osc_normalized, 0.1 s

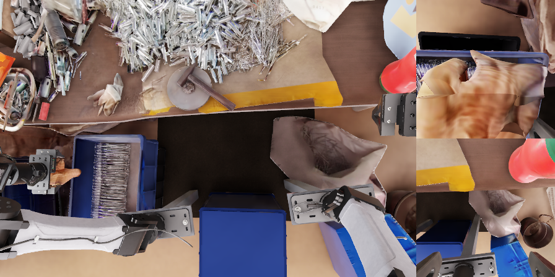R 188 -331 200, 19 -3 -98, -13 -99 1, 91. L 191 569 -69, 1 4 -100, 99 -15 0, 87. Camera 146 -23 699, 10 11 -99, -14 -98 -13

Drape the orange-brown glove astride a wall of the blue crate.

[0.000, 0.000, 0.000, 0.000, 0.000, 0.000, -1.00, -0.003, -0.003, -0.003, 0.000, 0.000, 0.000, -0.82]
